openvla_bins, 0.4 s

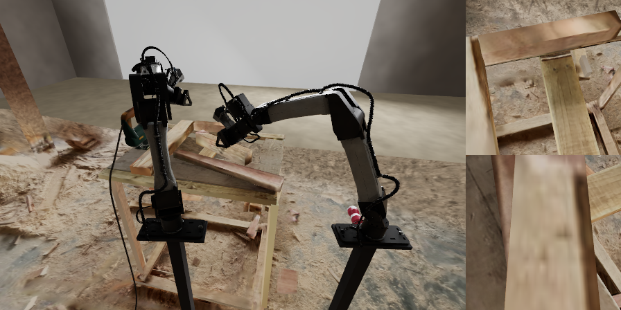R -42 -52 924, -56 32 76, 66 -38 64, 44. L -228 -233 1022, 40 19 90, 88 19 -43, 94. Camera 1292, 0 -86 -51

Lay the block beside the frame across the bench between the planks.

70 147 101 131 78 101 0 128 128 129 129 128 128 255
